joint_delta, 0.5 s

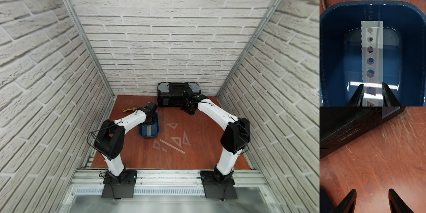R joints 24 111 97 -54 12 48, 435 -151 156, 42 -3 -91, -42 -89 -16, 47. L joints -28 105 74 -43 -12 -31, 366 151 80, 33 5 -94, 10 -99 -1, 30. Camera -48 65 799, 63 0 -78, 0 -100 1

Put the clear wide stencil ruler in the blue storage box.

R500500500500500500501 L503513476544500504494
